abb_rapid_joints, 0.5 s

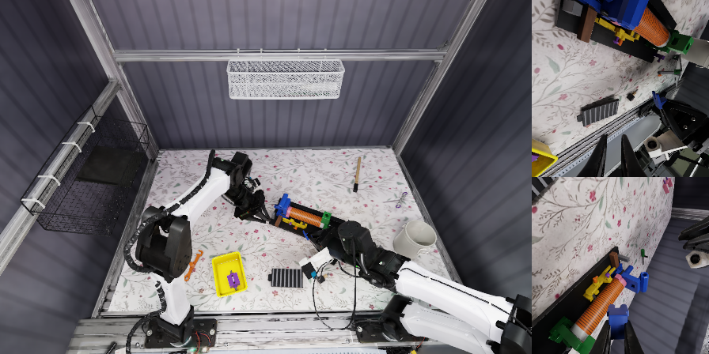R joints 42 55 26 -3 1 -97, 233 -89 134, 62 56 -55, 33 45 83, 15. L joints -24 106 91 -69 40 -24, 289 55 157, -21 -61 -77, 3 -79 61, 15. Camera -123 62 872, 63 -1 -78, -2 -100 0
T_ROB_R: MoveAbsJ [42.3,55.2,25.6,-3.4,0.8,-97.4], vmax, fine, tool0;
T_ROB_R: g_MoveTo 15.1;
T_ROB_L: MoveAbsJ [-24.2,106.2,90.8,-69.3,40.4,-23.8], vmax, fine, tool0;
T_ROB_L: g_MoveTo 14.5;

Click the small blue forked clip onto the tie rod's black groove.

T_ROB_R: MoveAbsJ [23.3,49.7,32.6,-28.6,-14.3,-89.3], vmax, fine, tool0;
T_ROB_R: g_MoveTo 0.0;
T_ROB_L: MoveAbsJ [-21.3,111.3,88.4,-59.9,44.9,-0.5], vmax, fine, tool0;
T_ROB_L: g_MoveTo 14.1;
